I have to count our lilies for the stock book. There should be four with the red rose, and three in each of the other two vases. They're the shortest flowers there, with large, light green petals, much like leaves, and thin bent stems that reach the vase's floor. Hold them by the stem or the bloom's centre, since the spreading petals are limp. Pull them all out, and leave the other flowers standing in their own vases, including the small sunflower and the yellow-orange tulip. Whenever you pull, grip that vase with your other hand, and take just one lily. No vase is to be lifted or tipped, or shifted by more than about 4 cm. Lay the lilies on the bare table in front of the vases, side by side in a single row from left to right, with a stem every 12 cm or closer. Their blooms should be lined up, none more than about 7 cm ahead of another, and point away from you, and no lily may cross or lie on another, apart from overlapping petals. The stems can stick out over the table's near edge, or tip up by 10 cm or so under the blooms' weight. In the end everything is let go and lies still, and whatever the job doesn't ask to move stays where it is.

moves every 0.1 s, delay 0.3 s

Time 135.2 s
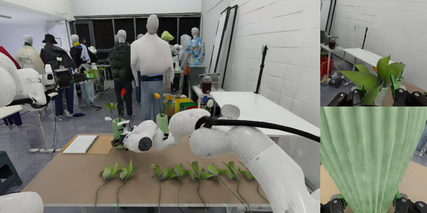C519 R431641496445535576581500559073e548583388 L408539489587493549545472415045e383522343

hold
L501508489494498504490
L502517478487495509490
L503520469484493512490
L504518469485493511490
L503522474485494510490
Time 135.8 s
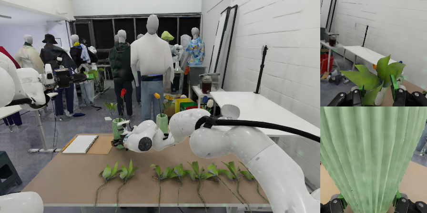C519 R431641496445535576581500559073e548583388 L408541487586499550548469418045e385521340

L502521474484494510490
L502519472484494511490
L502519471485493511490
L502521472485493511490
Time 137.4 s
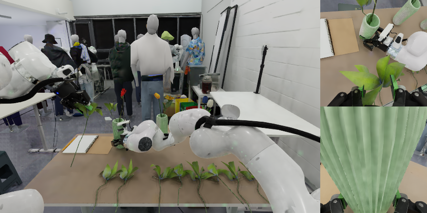C519 R431641496445535576581500559073e548583388 L412574443543583535590464477045e408525302

L499528485490496507490
L500531486490496507490
L502529488491496507490
L500530487490496507490
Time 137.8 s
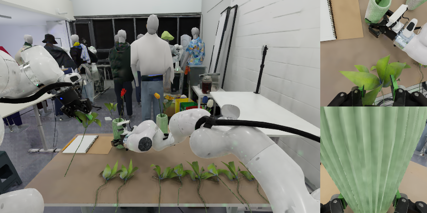C519 R431641496445535576581500559073e548583388 L412585437532592524595470487045e410526302

L501532487490496507490e498498506
L501531488490496507490e497497507
L501531488491496507490
L501531489491496507490
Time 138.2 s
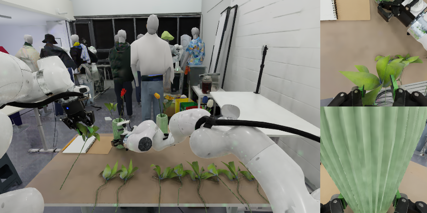C519 R431641496445535576581500559073e548583388 L413598431521597512598479497044e413526304

L500531490492496507490
L500532492492497507490
L500532494492497506490
L500533496493497505490
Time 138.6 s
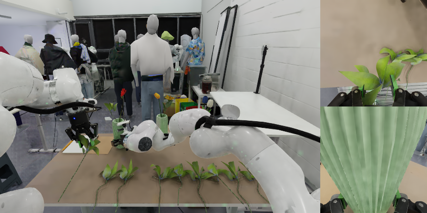C519 R431641496445535576581500559073e548583388 L413611425511599498599489505044e412525308

L499533497494498504490
L499531497495498504490
L499526499497499503490
L499521501e489496515
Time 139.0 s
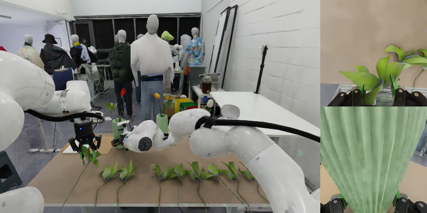C519 R431641496445535576581500559073e548583388 L414625422504599487599498511044e411524315

L499518501499499501490e490497512
L500514501
L499510502
L499508501
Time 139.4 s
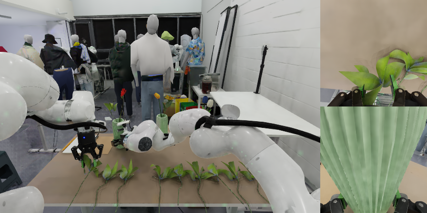C519 R431641496445535576581500559073e548583388 L414636421501598482599501512044e409522322

L499507500500500501490
L499506501
L499506501
L500508501
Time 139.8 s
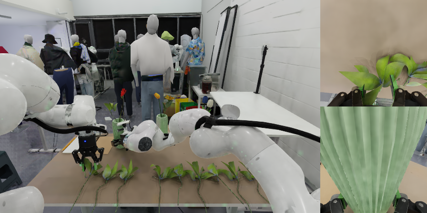C519 R431641496445535576581500559073e548583388 L414640421501598482599502513044e407522325

L499507501
L499504501500501501519
L499502501500501501519
L500501501500500501519
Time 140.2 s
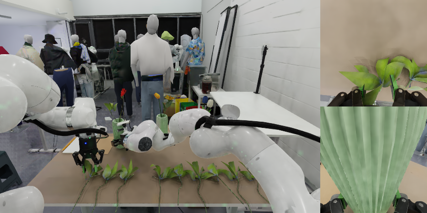C519 R431641496445535576581500559073e548583388 L414642421501598481599502513044e406521327

L500501501501500500513
L499500501501500500505
hold
hold
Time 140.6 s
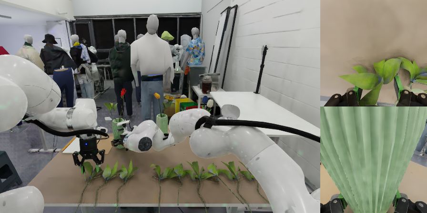C519 R431641496445535576581500559073e548583388 L414643421500598481599503513061e406521328

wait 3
L500479503
L500458505
L500447511503499498500
L501455515507498496500
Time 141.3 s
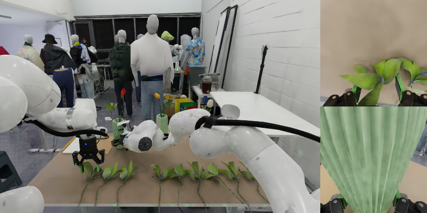C519 R431641496445535576581500559073e548583388 L413642421500598482599502513063e406522326

L499464520510497494500
L499464522511497494500
L500465527513497493500
L500468529515496492500
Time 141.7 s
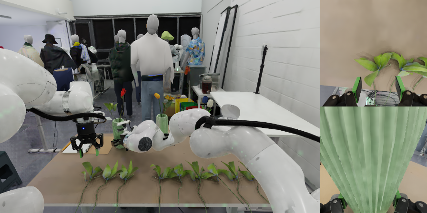C519 R431641496445535576581500559073e548583388 L414625426503599488599499515063e409522319

L500469531516496491500
L500468530516496491500e493500491
L500470530516496491500e492499493
L499472530516496492500
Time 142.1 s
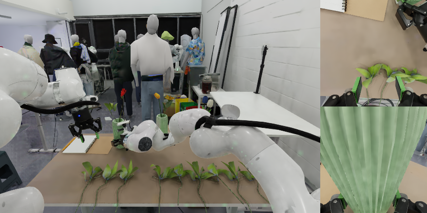C519 R431641496445535576581500559073e548583388 L413608439515598512597483519063e410523314

L500475530516496492500
L501476530516496492500
L500478530515496491500
L499479531515496491500
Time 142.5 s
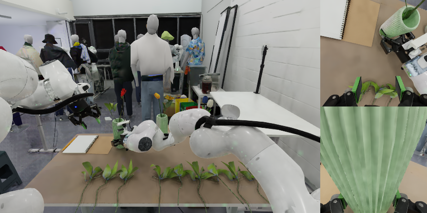C519 R431641496445535576581500559073e548583388 L413595453526590536592466519063e408523311

L500479533516496492500
L501480533516496492500
L504485532515497492500
L503490530513497493500
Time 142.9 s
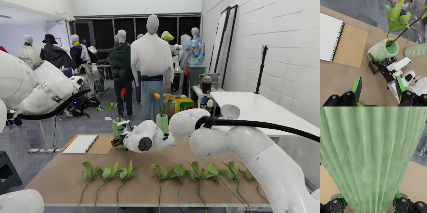C519 R431641496445535576581500559073e548583388 L413584466533575558586451515063e405522312

L503494523509498495500
L505499518506499497500
L504502515505499498500
L505504515504499498500
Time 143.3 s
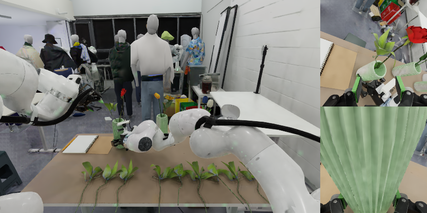C519 R431641496445535576581500559073e548583388 L414578478536558573579440508063e400521318

L505503512503499498500
L503501510503500499500
L503502508502500499500
L503502508502499499500
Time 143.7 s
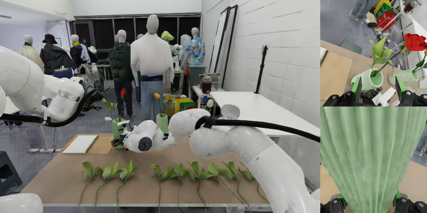C519 R431641496445535576581500559073e548583388 L415579483537552577577436506063e398520324

L502501509502499499500
L503502508502499499500
L502501506
L501500503
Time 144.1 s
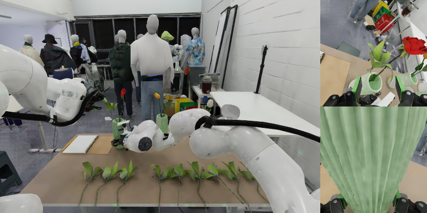C519 R431641496445535576581500559073e548583388 L416580486537549579576435504063e397520327

hold
hold
hold
hold
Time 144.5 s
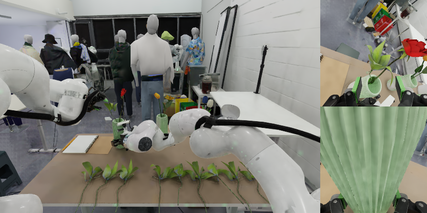C519 R431641496445535576581500559073e548583388 L417580488537548580576435504063e396520330

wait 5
L506508512
L512514524
L510512521
L508508519
L509508518
L511514523
L509513522
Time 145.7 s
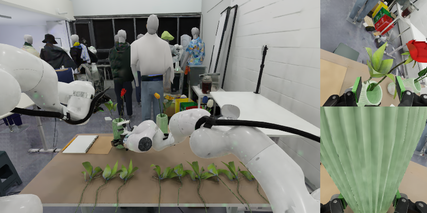C519 R431641496445535576581500559073e548583388 L420585495537548580576435504063e394521340

L505503510501500500460
L502500502501500500460
L500500499501500500460
L500500500500500500460
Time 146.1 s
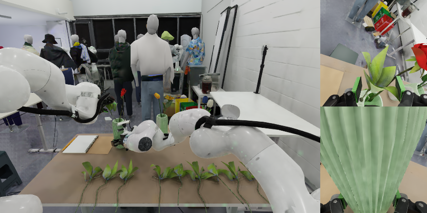C519 R431641496445535576581500559073e548583388 L424589503537548580575435504061e393523349

L501501500500501500460
L501501501500501500460
L499486503500500500460
L498471505
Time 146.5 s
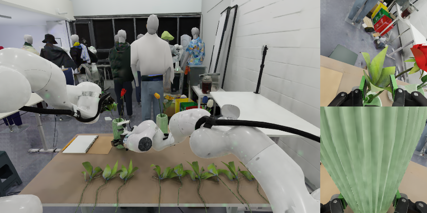C519 R431641496445535576581500559073e548583388 L425589504537547580575434504043e393523350

L497456505
L498454503
L495450506
L493449509
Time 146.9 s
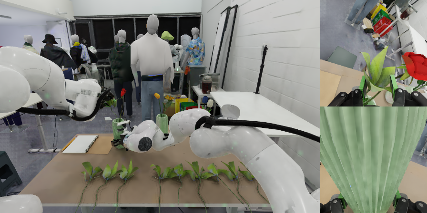C519 R431641496445535576581500559073e548583388 L424581506537547580575435504043e393523348

L492450510
L493450510
L494449509
L494448510
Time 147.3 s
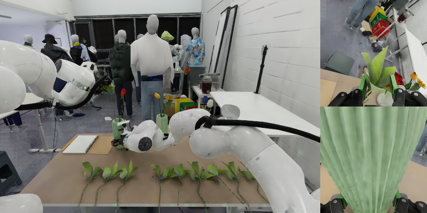C519 R431641496445535576581500559073e548583388 L422559509537547580575434504043e393522345

L496472507
L499494503
L501506500
hold
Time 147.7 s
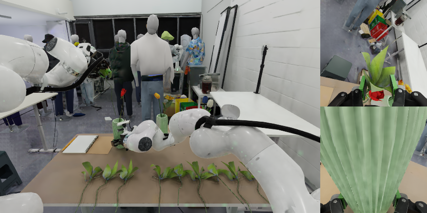C519 R431641496445535576581500559073e548583388 L419538513537547580575434504043e391522346

L501499499
hold
hold
R501500500500500501514 L507498485497501503490
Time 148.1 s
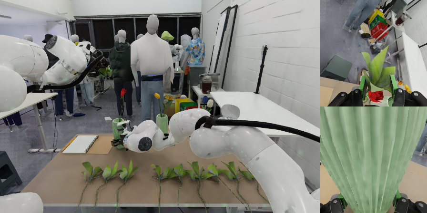C519 R431641496445535576581500559073e548583388 L419538513537547580575435504043e391522347

R501499500500500501511 L514497472494502506490
R501499499501500500511 L517494465492501507490
R500499499500500500505 L509498479495500504490
L508502483495500505490
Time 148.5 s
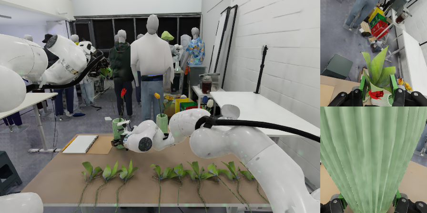C519 R431641496445535576581501559075e548583388 L421538510537550578577437504043e392522345

L511504477494501507490
R501499500 L517498466493500508490
L509498479496500504490
R508495489 L507506484495500504490
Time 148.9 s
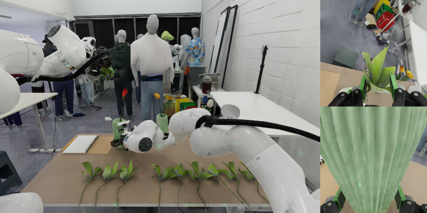C519 R431641496445535576581500559083e548582388 L427537499534560573582444508043e394521337

R515490479 L510512480493501506490
R520486475 L516508470493501508490
R522488478 L514509469493500508490
R523494481 L511517473493500508490
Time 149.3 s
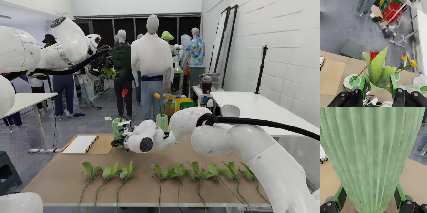C519 R433640493444535575580501559083e550578387 L432538489530568567587451511043e397520330

R525491481 L512519476493501508490
R526488482 L513519474493501508490
R528489484 L512519474493500507490
R529491486 L512520476493500507490
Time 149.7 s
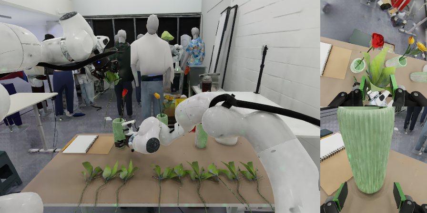C519 R442635484444535575581501559083e557560383 L438544476523578559592463513043e400520324

R518494491 L507513485496500505490
R520493492 L507513485496500505490
R525493493 L509518480494501506490
R536489491e531479493 L514522474493501508490e500501494
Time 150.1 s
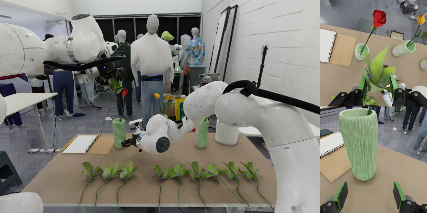C519 R452631478444535575581501559083e564549379 L444551466515585550595474515043e402521319

R523490493e526487498 L508511484497500505490
R522494494 L506513487497499504490
R525495493 L507519483495498506490
R534488491 L513524477493498507490
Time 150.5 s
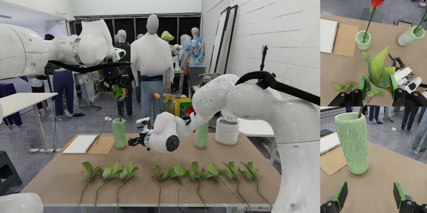C519 R463627474444535575581501559083e572541375 L448559457509590543598484514043e403521317

R525490494e524489493 L509513486496498505490
R522494494e525493497 L505515489496497504490
R528495495 L507522487495496505490
R536491492 L514527482495496507490
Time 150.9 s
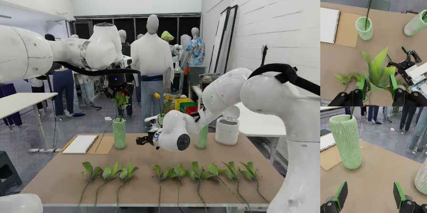C519 R474624472444535576581500559083e580536371 L452566449501593536598492517043e404522316

R522490492 L508515490497497505490
R522493495 L506516492497495504490
R525493493e544506504 L507523490496493504490
R536490492e555506499 L513530486495492506490
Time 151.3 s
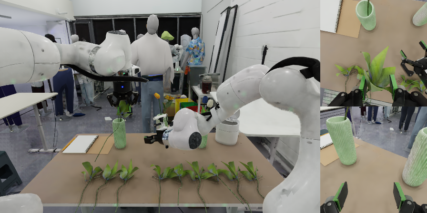C519 R485621469445535576581501559083e592533369 L456575442493595529598501521043e405522317

R526494496 L509518492497495504490
R519494493 L507516494497495504490
R522491491e532504491 L508522490496493505490
R537489491e545507487 L514531486495492506490
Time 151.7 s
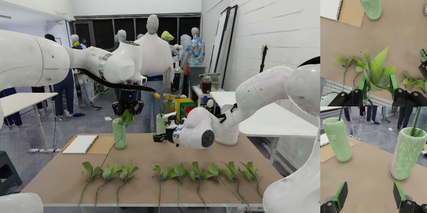C519 R497618467445535576581501559083e609534368 L460585437484596522595509530043e406522320

R528494495 L509518494497494504490
R521494494 L506516495497494504490
R522492492e530510489 L509521490496493505490
R535489491e543515483 L515530485496492505490
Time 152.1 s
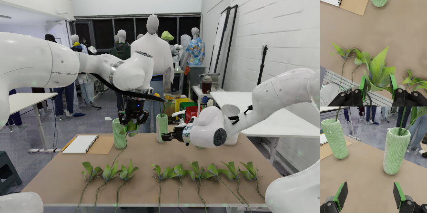C519 R508614464445535576581501559083e622536364 L463595432476596514591517538043e406522328

R528494494 L509518494498494503490
R523495493 L507517495497495504490
R521492492e525512485 L509521490496493505490
R533489491e535518478 L514531486495492505490e497514546
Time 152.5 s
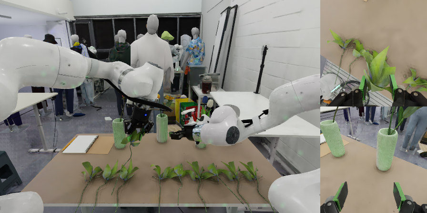C519 R519611461444534576581501559083e635540359 L467604427470595506586525545043e403523340

R528495494 L508519495498495503490
R523495493 L506515497499496504490
R521492493e518510481 L506519494498494504490
R533489492e525515472 L509532492495493504490
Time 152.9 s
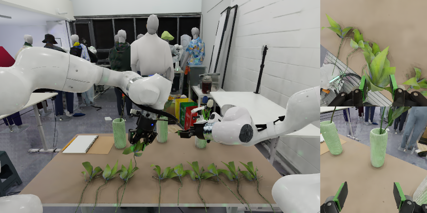C519 R529608458444534576581501559083e646545352 L471615422464593496579533551043e401527356

R528495493 L505522499497495503490
R523495493 L503516500499496503490
R522493493e510505479 L504519497499496503490
R533490492e512508470 L505531496497495503490
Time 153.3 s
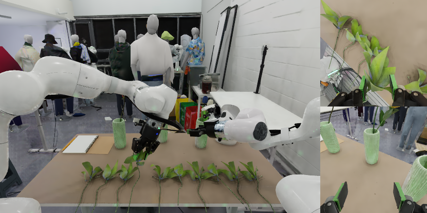C519 R540604455444534576581501559083e655550343 L473625419459591488573540555043e403532365

R527494493 L504523500498496502490
R519496493 L502514504
R514495496 L501510502501499501490
R520494496 L501516501e506504503
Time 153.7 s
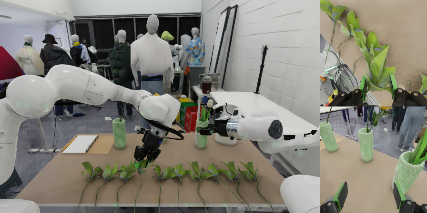C519 R552601452444534576581501559083e659553333 L474634417456588482568545558043e405537372

R520496495e503502482 L501516502e506505504
R512497496e503504488 L501511503
R508499497 L501507501500499500490
R509499498 L501507502
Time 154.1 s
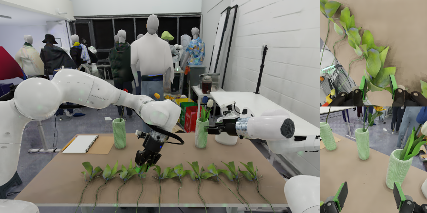C519 R559599450444534576581500559083e660552326 L474640417455587481566547559043e407539375

R506499499 L501505502
L502504502
L501506502
L501509502
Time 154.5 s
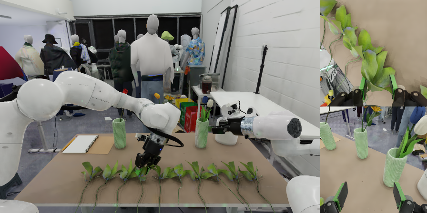C519 R563598449444534576581501559083e661553322 L474643417455587480566547559043e407540376

L501508502
L501504502501500500518
L501502502501500500518
L501501502501500500518
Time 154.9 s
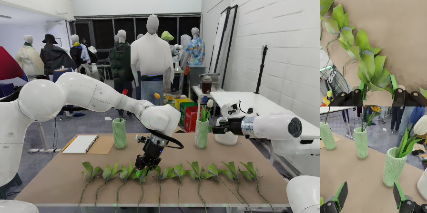C519 R563598449444534576581501559083e660553322 L474645417455587480566547559043e408541377

L501501502501500500512
L501501502
L501501502
hold
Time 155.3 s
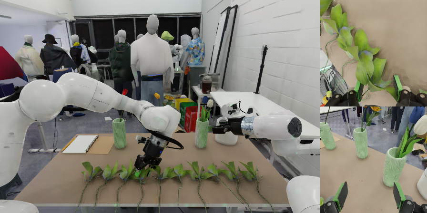C519 R563598449444534576581501559083e660553322 L474646417455587480566547559059e408541377

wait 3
L504480502
L507460504
L495452503500500501522
L482461501499500501522
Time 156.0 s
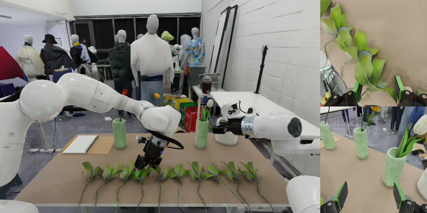C519 R563598449444534576581501559083e660553322 L475645418455588481566546559061e408541377

L468473500498500499519
L462475500499500499511e485475466
L462479498e489475461
L467485496
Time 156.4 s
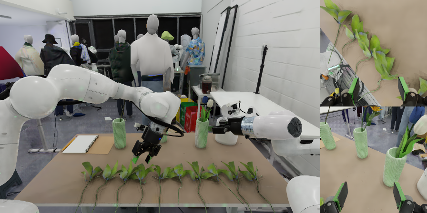C519 R563598449444534576581501559083e660553322 L473630419454587482565547559072e407537372

L468490498
L478496500
L480493498
L475491497
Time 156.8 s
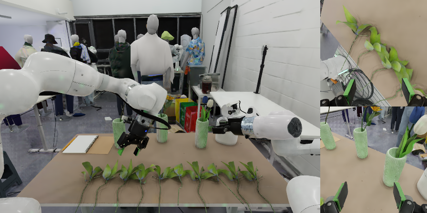C519 R563598449444534576581501559083e660553322 L456620420455587481566547559083e402527357

L464487499
L478492499
L481494497
L474492498
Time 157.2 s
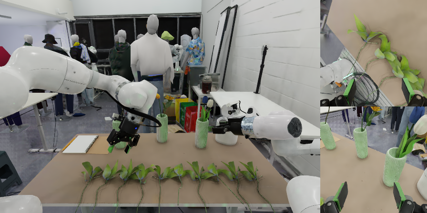C519 R563598449444534576581501559083e660553322 L445617420455587481565547559083e401524348

L463487500
L479492499
L482494498
L474492499
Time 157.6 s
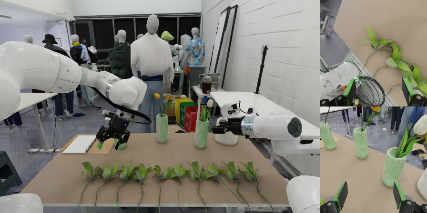C519 R563598449444534576581501559083e660553322 L434612420455587481565547559083e402522338

L463487499
L479492498
L481495498
L474492499
